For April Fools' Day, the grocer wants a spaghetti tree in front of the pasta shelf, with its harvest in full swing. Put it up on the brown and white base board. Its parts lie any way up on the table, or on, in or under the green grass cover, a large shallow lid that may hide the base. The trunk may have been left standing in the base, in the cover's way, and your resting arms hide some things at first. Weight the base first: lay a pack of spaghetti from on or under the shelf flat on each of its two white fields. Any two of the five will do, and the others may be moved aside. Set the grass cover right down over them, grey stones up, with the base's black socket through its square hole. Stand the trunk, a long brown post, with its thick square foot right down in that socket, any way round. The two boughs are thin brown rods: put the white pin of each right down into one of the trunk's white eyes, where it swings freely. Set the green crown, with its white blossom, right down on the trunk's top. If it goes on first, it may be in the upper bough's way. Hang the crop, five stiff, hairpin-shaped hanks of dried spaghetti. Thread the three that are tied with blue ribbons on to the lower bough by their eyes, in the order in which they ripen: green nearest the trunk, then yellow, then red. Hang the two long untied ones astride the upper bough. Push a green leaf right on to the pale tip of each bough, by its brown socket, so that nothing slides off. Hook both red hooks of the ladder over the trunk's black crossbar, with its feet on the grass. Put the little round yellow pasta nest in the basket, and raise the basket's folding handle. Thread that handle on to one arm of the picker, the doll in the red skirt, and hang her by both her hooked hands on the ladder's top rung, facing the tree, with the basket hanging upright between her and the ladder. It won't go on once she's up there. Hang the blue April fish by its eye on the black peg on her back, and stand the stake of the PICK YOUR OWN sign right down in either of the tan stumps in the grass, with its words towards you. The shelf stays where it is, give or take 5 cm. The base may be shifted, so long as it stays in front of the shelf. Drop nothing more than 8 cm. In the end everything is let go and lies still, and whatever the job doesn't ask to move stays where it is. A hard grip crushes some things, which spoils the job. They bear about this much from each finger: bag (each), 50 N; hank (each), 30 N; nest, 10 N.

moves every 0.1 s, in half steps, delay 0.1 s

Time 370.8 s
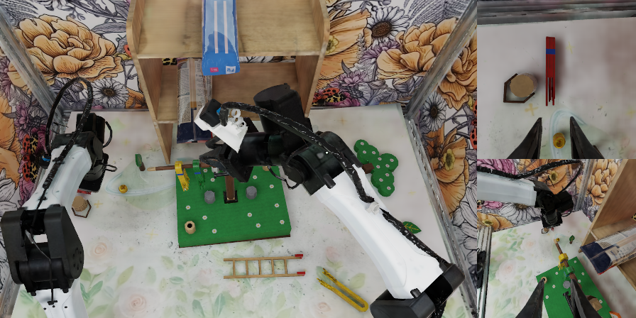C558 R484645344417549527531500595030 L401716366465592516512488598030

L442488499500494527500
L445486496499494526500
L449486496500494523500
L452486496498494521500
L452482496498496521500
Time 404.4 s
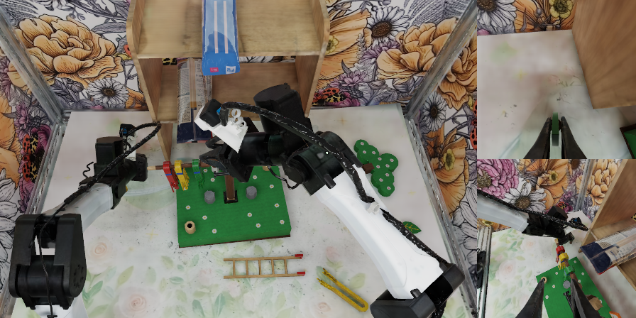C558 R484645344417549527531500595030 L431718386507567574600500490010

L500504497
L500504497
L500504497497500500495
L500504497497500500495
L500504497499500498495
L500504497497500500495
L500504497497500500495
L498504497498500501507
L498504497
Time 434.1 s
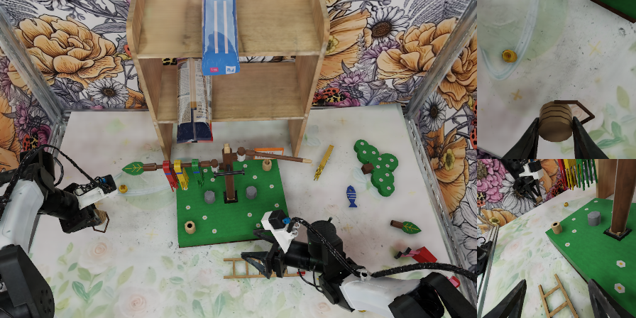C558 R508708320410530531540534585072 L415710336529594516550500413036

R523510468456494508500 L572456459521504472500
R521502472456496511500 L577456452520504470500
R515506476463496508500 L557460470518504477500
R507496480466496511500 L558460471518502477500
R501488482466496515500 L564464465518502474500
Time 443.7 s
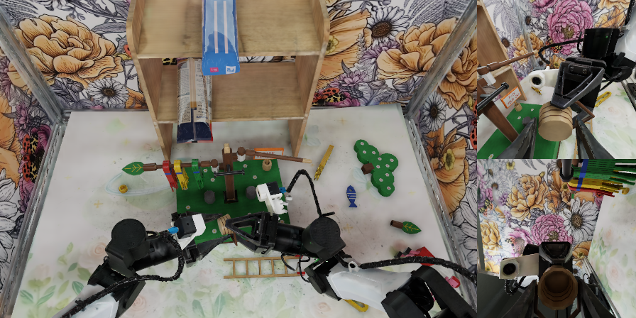C558 R495676319402490518492599514047 L495676318593507537536516408049

hold
hold
hold
L485506486497504500500
L471514474495508504500
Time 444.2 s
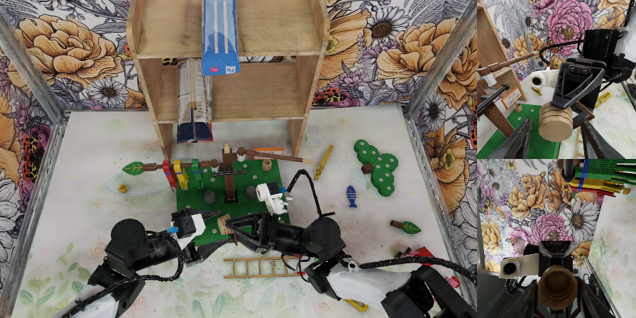C558 R495676319402489518492599514047 L495675318593506537536517408055

L474516472495508504500
L470522470492508506500
L471530474489508506500
L468532477489504506500
L472532479491504504500
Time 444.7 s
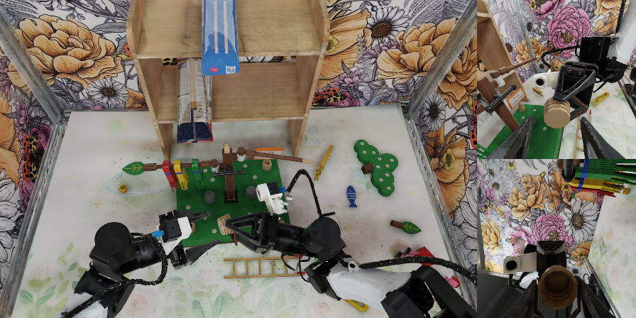C558 R495676319402489518492599514047 L489672316593504537536518408055

L479532478491506504500
L480530483492504506500
L485530484491504504500
L486528485492502506500
L486528488491502504500
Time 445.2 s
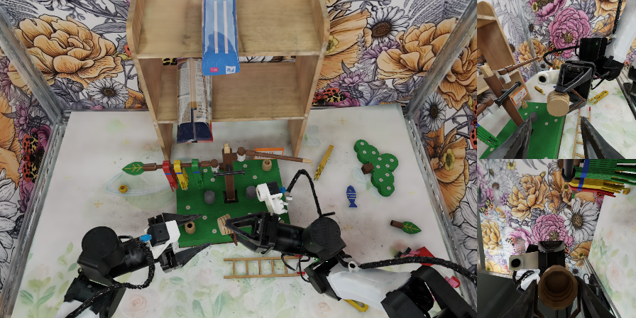C558 R495676319402489518492599514047 L485672314593504538536519409055

L482528493491500504500
L485528494491500504500
L491530492491502504500
L497532490491504504500
L498534491491504504500
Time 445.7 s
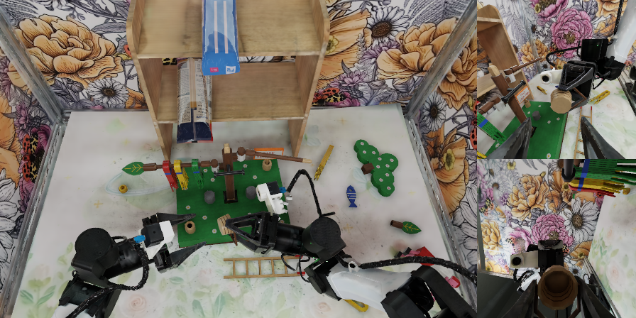C558 R495676319402489518492599514047 L483671314592503539538519410055

L498534491491502504500
L498532491491502504500
L498526494492502503500
L499514496
L500506497
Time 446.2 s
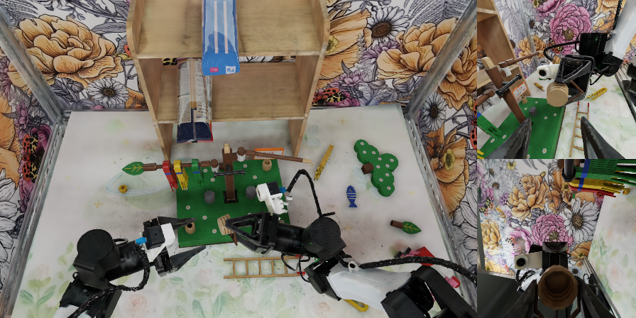C558 R495676319402489518492599515047 L483674313592506538537517409055

L502504499
hold
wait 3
R495514494506494491500 L494520495496502508495
R492528486512488483500 L488540491492502516495
R487538480516482475500 L480556487487502522494
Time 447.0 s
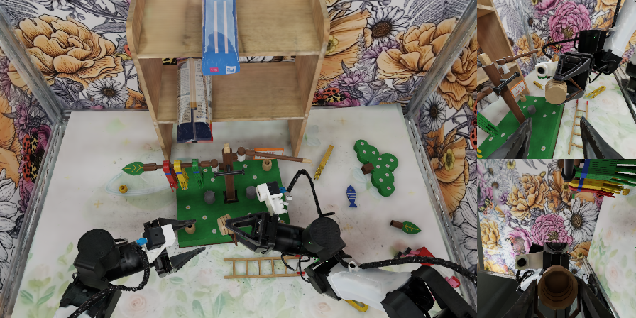C558 R495677319402491518494599516047 L482676313592508538536516408053

R484542475520478473500 L478562484486504525500
R481534474526474471500 L465566486487500530500
R480526473530472473500 L451564492490496533500
R480518473531470474500 L439558498493492538500
R482516469529470476500 L434552502494492542500
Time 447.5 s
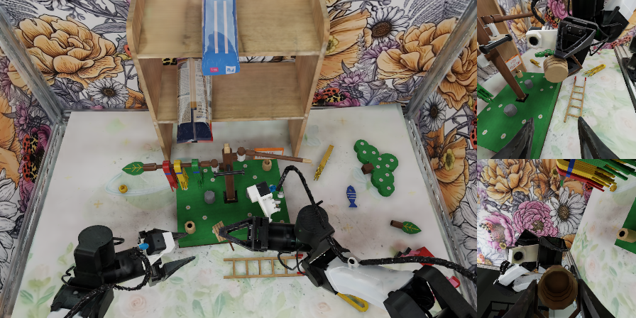C558 R492683318400505508507595529047 L475689311588527539536514408049

R488512471521476482500 L453538500497496532500
R492516469520476480500 L450544503494494535500
R493518468520476480500 L442554506492492539500
R493512470518478484500 L446544511494490535500
R491510472521478482500 L440546510492490536500
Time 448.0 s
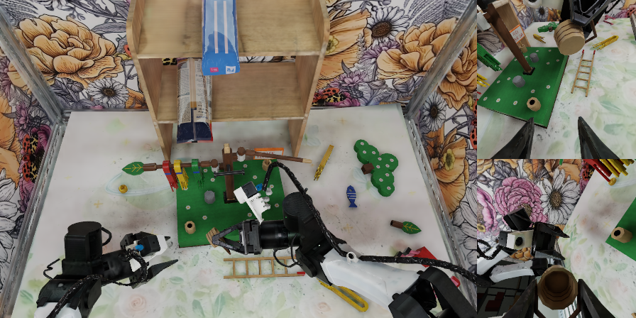C558 R489687316402518499515588544047 L465698312578546542538518409049

R490510473524476479500 L436550511492490539500
R490504477521478482500 L440544513492490533500
R492510476523478480500 L437548512492490536500
R494520475523478478500 L434550512492490539500
R492520476519480478500 L438542514492490536500
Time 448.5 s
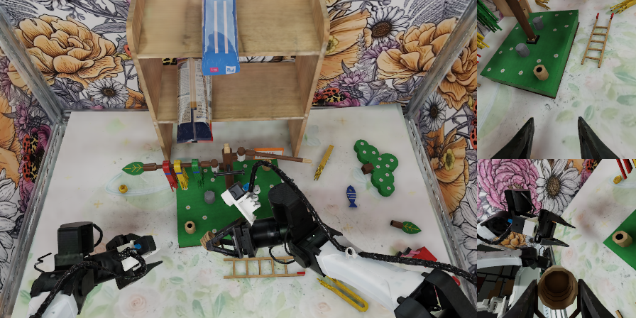C558 R486688314405529492519578560047 L454707314565562544540521411049

R489524478520478477500 L436546511489490536500
R490534480522478473500 L432552509486488538500
R493538480516482475500 L440544507487490532500
R492540479520480473500 L440542510481490532500
R490542480523478470500 L436540515477492530500
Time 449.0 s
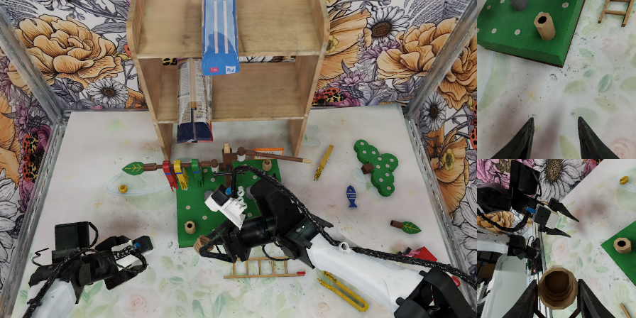C558 R482690312410541488519563575047 L443718315548577542541522411049

R484546482527474470500 L434534532470494527500
R486550481529474466500 L436528541465496526500
R490554480528476467500 L443508558468498521500
R493554480525478466500 L450494563470500517500
R497548482520480473500 L458492551474500515500
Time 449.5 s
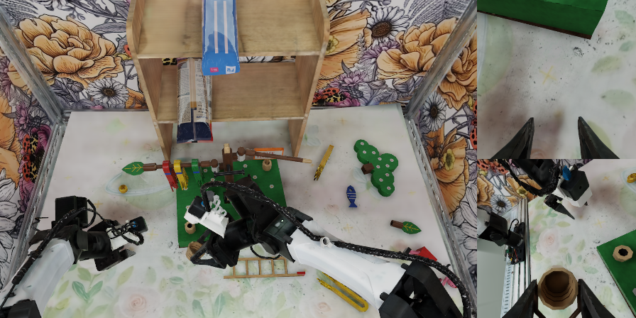C558 R477696310420558487516542589047 L433722325536589530540514409049

R496546485520482473500 L462490549474500512500
R496548485520482473500 L464492545470500510500
R496542485516484475500 L467494540472500509500
R494546485518482474500 L467492542472500509500
R494550485520482470500 L467492540472500509500
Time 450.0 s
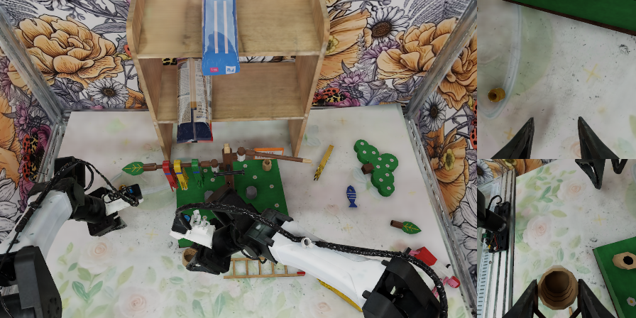C558 R474702309430570489510525596047 L426719341530593521538508408049

R495544486516484475500 L472494529473500508500
R495548484517484472500 L474494532476500508500
R496550485520484470500 L477494532476502508500
R498542487516486475500 L480496527479502506500
R492544483518484474500 L482498526482500506500
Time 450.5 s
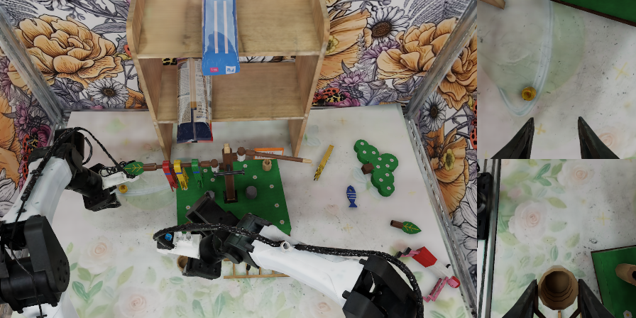C558 R471709307441581495502508600047 L421716355526595515537505407049

R488546484521482474500 L485500516479500506500
R469548486521482482500 L484498529486500505500
R460550480518484487500 L485498536492500503500
R477556482509490488500 L491502514491500502500
R488552491504496492500 L498506497488500501500
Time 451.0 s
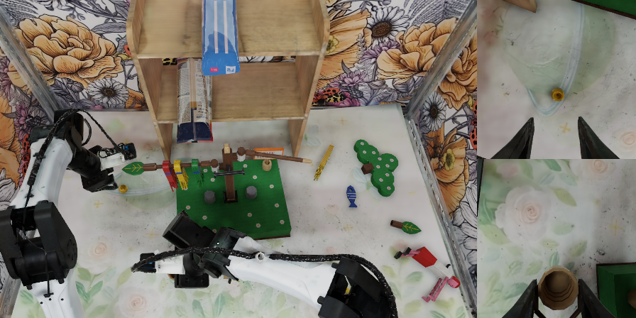C558 R465717304450587501490493599047 L418714366523596515537506407049

R502546496498498494500 L500508483487498500500
R505538496 L500508483488498501500
R510542490494500495500 L499508486488498501500
R513546488492502493500 L499508486491498502500
R513546488490502493500 L499508488491500502500
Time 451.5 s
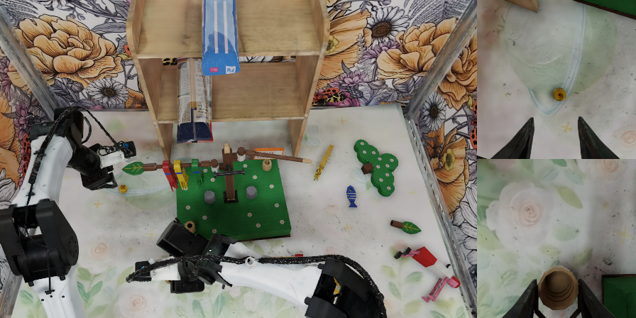C558 R463722304450587502487490599047 L417714366523596513537504407049

R515544486490502493500 L498506491493500500500
R516542485490502493500 L500504493
R518540484488502491500
R518538484488502491500
R516534485488502491500
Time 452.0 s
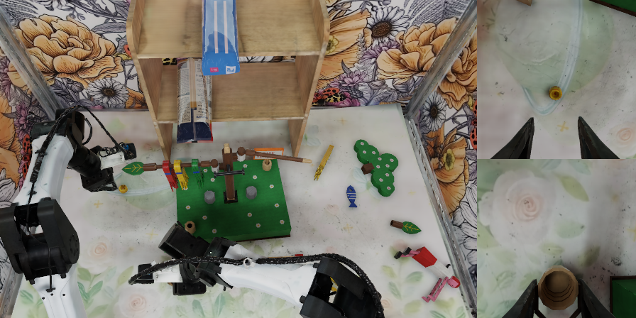C558 R463726303452588502487491599047 L417715365523597510537500407049

R515530486490502493500
R515528486490502493500
R515526486490502493500
R515526486490502493500
R515526486490502493500
R515524486490502493500
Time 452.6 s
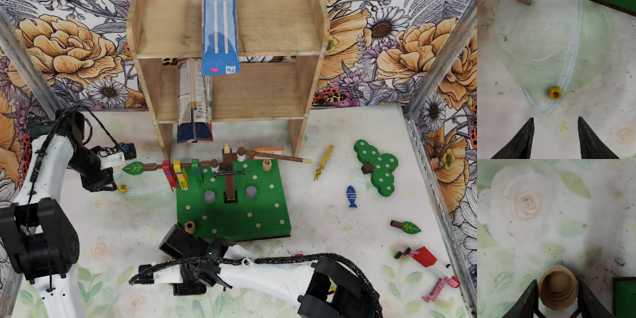C558 R464728303453588501487491599047 L417715365523597509537500407049

R510516487492502496500
R507506490493502498500
R504500492
R505500494
R505500496
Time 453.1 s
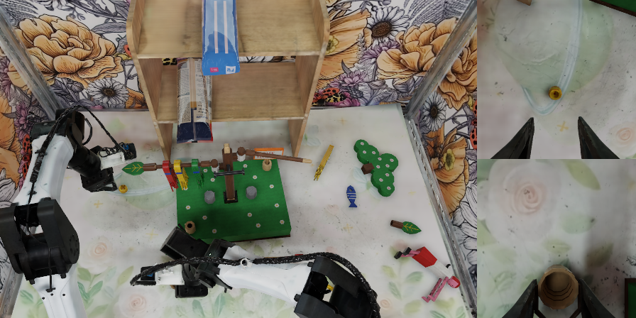C558 R465730302454589499487495599047 L417715365523597509537500407049

R505500496
R504500499
R504500499
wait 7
R504500499499500498524
R503500498499500498524
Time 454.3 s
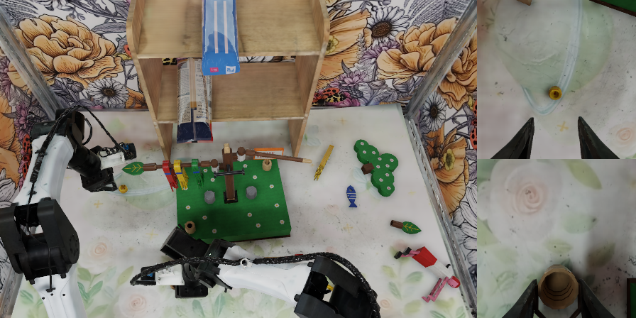C558 R465730301455589498488496599051 L417715365523597509537500407049

R498496501501500502514
R486490508505500506500
R484488509505500506500
R484488509505500506500
R484488509505500506500
R486488508505500506500
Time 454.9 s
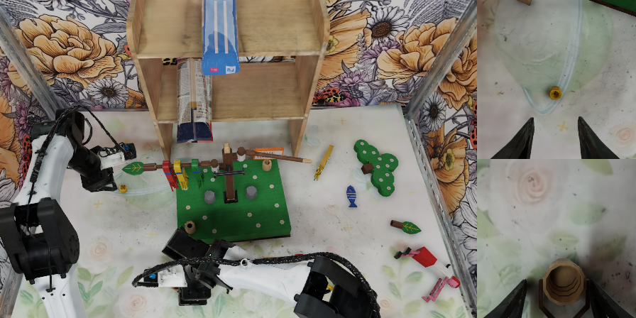C558 R467731300457590497488498599070 L417715365523597509537500407049

R488490507504500505500
R489490506
R494492505
R495494504
hold
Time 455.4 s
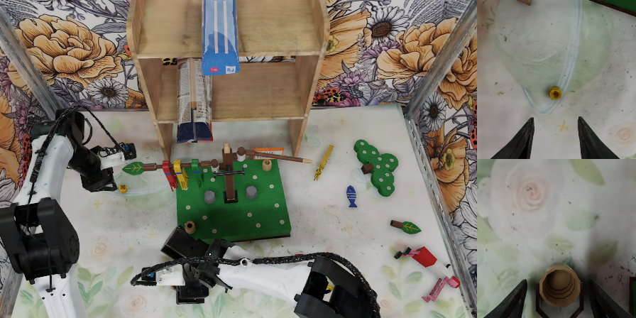C558 R466730301455589498488496599070 L417715365523597509537500407049

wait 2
L501518514506498501500
L503534528510496503500
L501536524510496503500
L504546515504496502500
L509548508
L511546504497498500500
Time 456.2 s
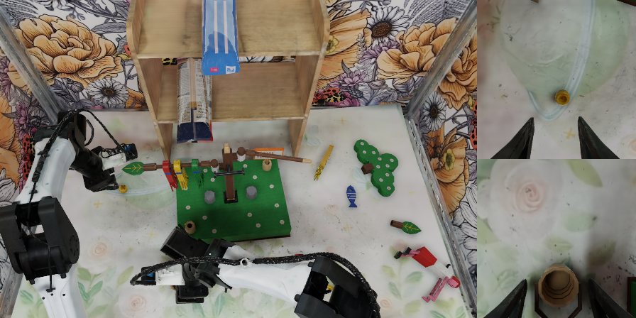C558 R465730302455589498488496599070 L417719367522597514538504408049

L510546500
L509546498
L509552496494498499500
L508546494493500500500
L510542493492500499500
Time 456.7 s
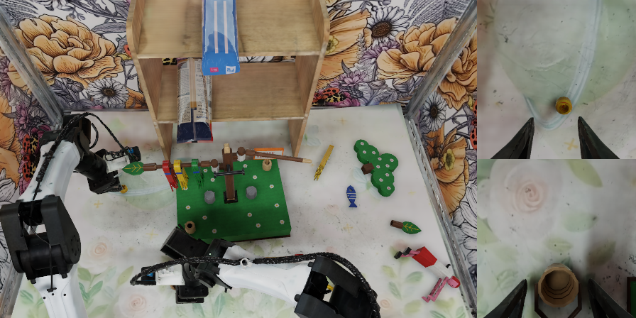C558 R465730302455589498488496599070 L418723368522596515538505408049

L509546488490500500500
L509550486489500498500
L510554483487500500500
L508550484489500498500
L508548487489500498500
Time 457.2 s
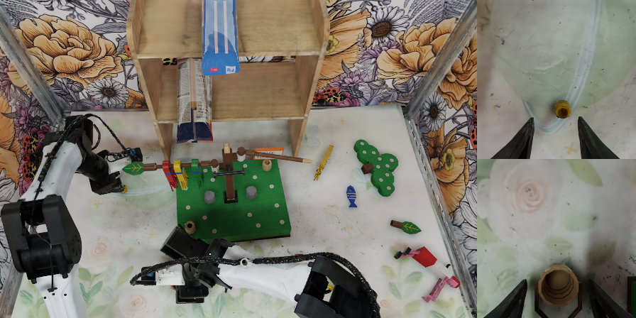C558 R466730302455589498488496599070 L419724368522596514538505408048

L506544488489500498495
L506542488489500498495
L504542489489500498495
L504542489489500498495
L504538489492500499495
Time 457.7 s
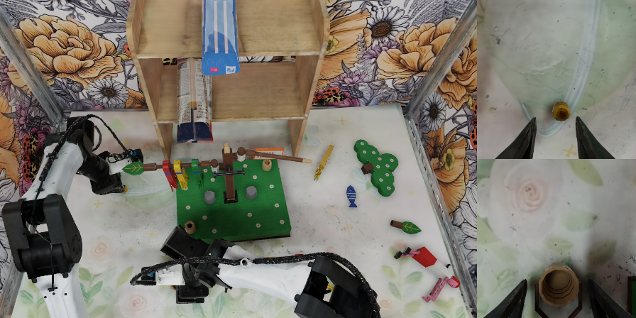C558 R466730301455589498488496599070 L419726367523597513538504407042

L504522492494500499495
L502506496498500501495
L500500500500498500495
L498500501500498500495
L498500501500500500495
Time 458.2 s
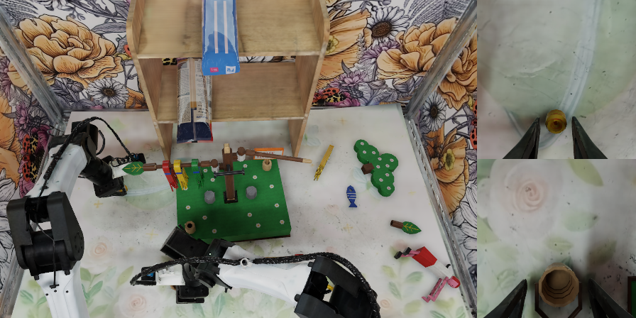C558 R466730301455589498488496599070 L420729366523597510538500407034

L497500500500500500495
L499500498500500500495
hold
hold
hold
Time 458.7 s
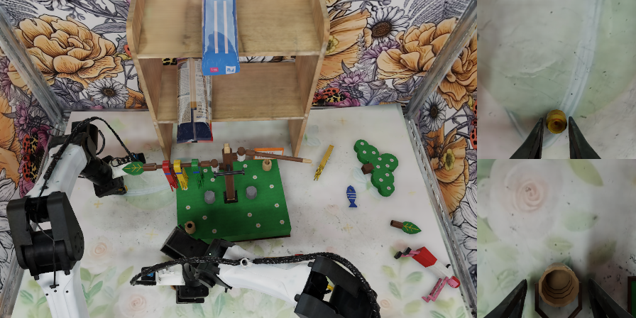C558 R466730301455589498488496599070 L420730366523597510538500407027

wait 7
L498498501501500502495
L501498502501500502495
hold
hold
hold
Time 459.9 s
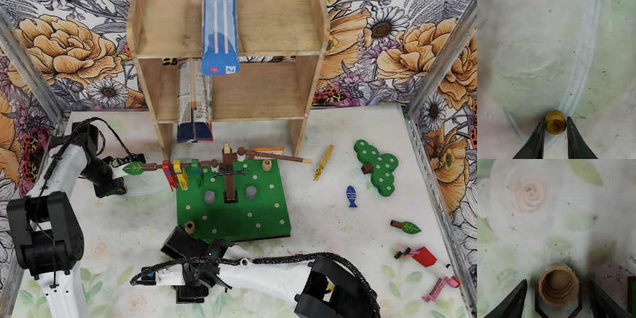C558 R466730301455589498488496599070 L420730366523597510538500407023

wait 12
R519484496498498497500 L500476493497502500500
R538468491495496494500 L501454484493504498500
R541442502498504497500 L501432494504508499500
R536414518504514505500 L503412508518510501500
R547410522504522509495 L512428479516514501500
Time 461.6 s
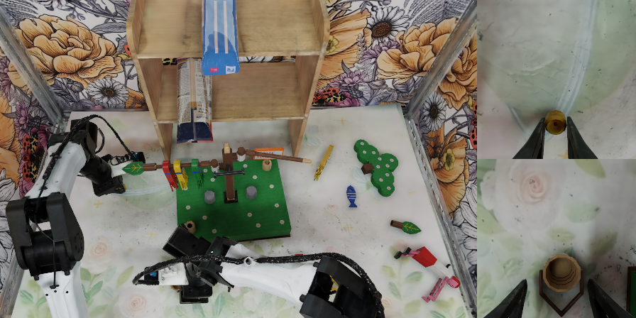C558 R469727301457590498488497599070 L420726366522597510537501407023

R563422520504528509495 L519448446510516500500
R574446515502530506492 L525474426502518499500
R568464511502528503492 L527488422500518497500
R556476508501526502492 L525490426502518499500
R550480507501522502492 L525490424502516499500
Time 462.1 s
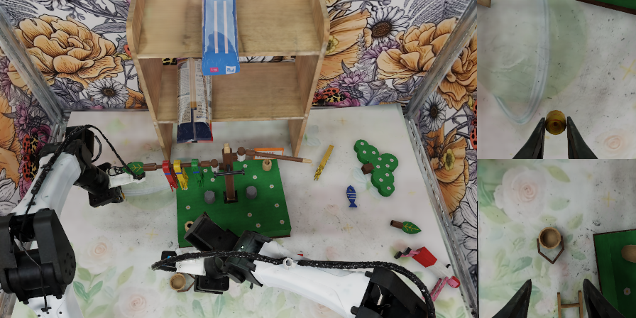C558 R479713304453588506502493600058 L423720353522597510530503405023

R539486508501518502492 L521486444504514499500
R542484509502518503492 L522486446503514498500
R543482508502520503492 L522490439503516498500
R549480506501520504492 L527494422500518497500
R539480508501518504495 L523492438500516497500
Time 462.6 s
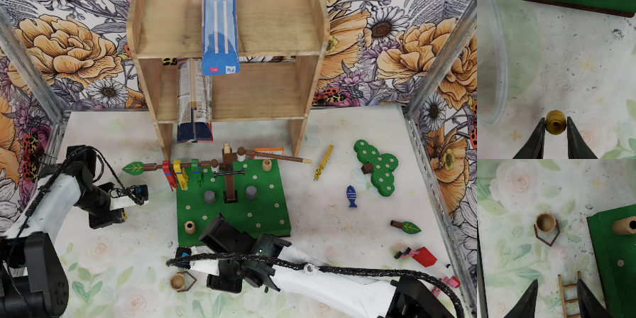C558 R487710304453588511511493599043 L427719338523597508524502403023

R554476509501522504500 L526490445500518497500
R570474507501526502500 L529492446498518497500
R590470503501532502500 L536496431495520496500
R575470504501528502500 L530494443495518496500
R575472504500530503500 L533492448495522496500
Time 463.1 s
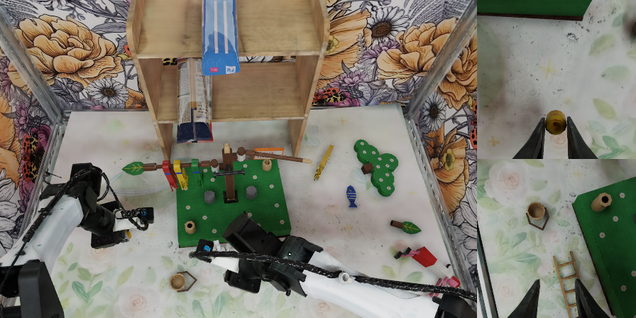C558 R497704305452586519523492597040 L432718326523597506514503401023

R579476506500532503500 L539494448495524496500
R592476506500536503500 L547496440493528498500
R572482503498528501500 L537496450493522498500
R572480506500530503500 L540494457493524498500
R575486506498534501500 L546494458493528498500
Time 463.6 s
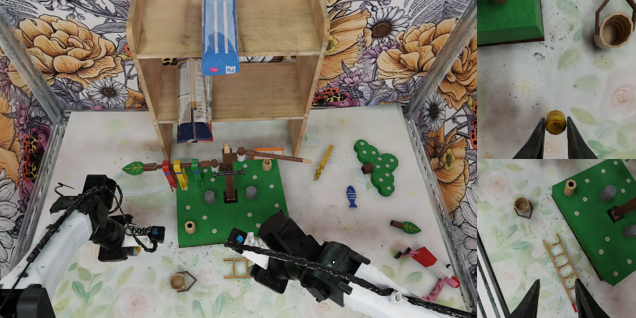C558 R511695307452583528540492591040 L440718318523597503500503400023

R582486506498538501500 L552496453493532498500
R588484507498544501500 L562492446493538498500
R592488509497548502500 L567492442493540498500
R575502506494540499500 L551494452492532499500
R575512506490542497500 L553494450492532499500
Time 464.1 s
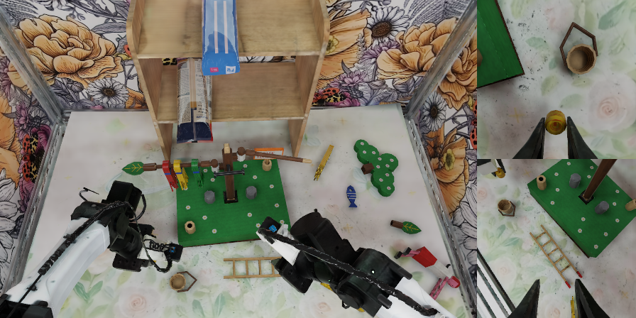C558 R525689308457581539559493580040 L451717311523597498478503402023

R574518505488546497500 L556494448492536499500
R584522505486552495500 L559494448492536499500
R590522503486556495500 L553494450492534499500
R566518501489540496500 L526494465492520499500
R561520502489538496500 L518494474493514498500
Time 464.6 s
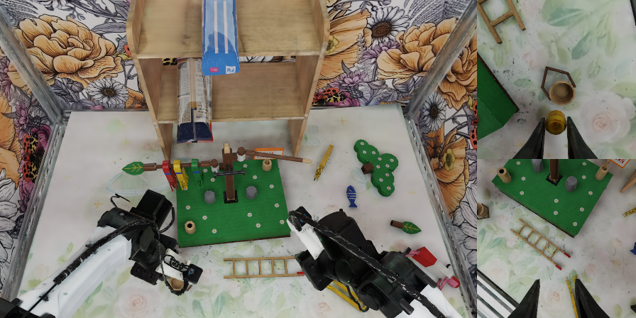C558 R538689310469584545579496562040 L463716304522597493458503409023

R556520501489536496500 L516494478494510499500
R557518502492536496500 L519494478494512499500
R543516500495528496500 L514494482494508499500
R539514498495524496500 L506494488494504499500
R534516499495522496500 L500496490494502499500
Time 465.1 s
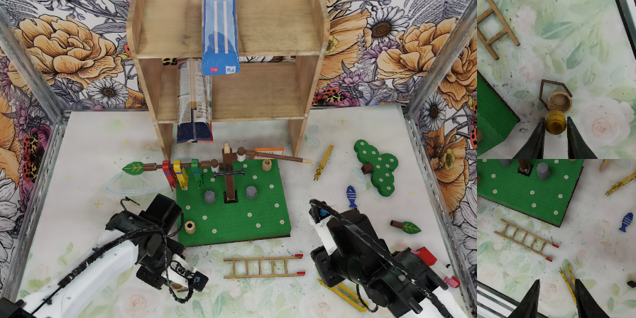C558 R547690311478586546588498547040 L466716302521597492452503412023

R536516501495522496500 L498496491494502499500
R533514500496520498500 L500496490494502499500
R533514500496520498500 L501494492494502499500
R532514499496518498500 L500496493494502499500
R532514499495518496500 L501496494
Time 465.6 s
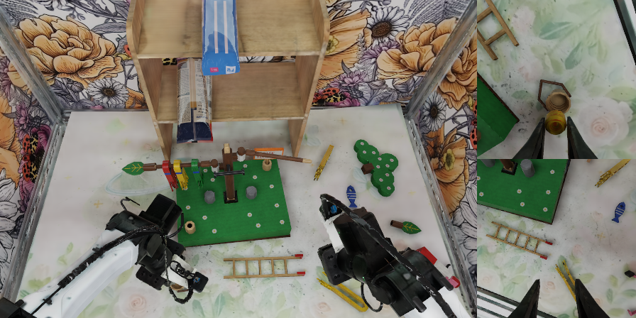C558 R551691311482587546593499538040 L465716302521597491452502412023

R524514499496514495500 L502494496
R519514498498512497500 L503494498
R513512498498508497500 L504496499
R512512499498508497500 L504496502
R512512499498506497500 L504498499
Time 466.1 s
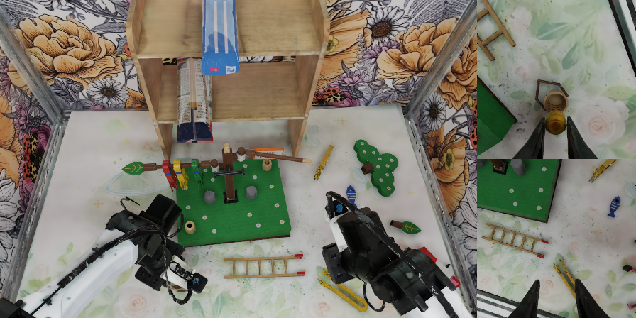C558 R553691311485588546594499533040 L465715301520597490451501413023

R510512500500506497500 L504500499
R510512500 L503500498
R506506501
R502498503
R501496504
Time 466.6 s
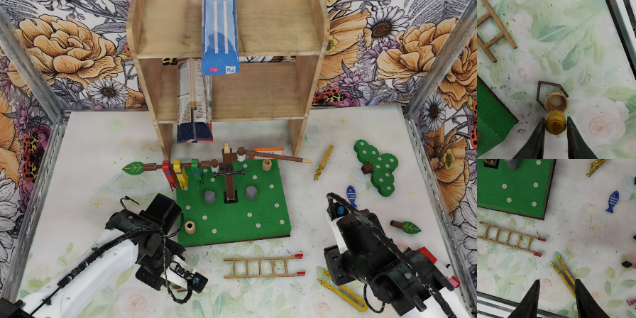C558 R555693311487588545595498531040 L466715301521597489451501413023

R498496504
R498498504
R497500502
hold
hold
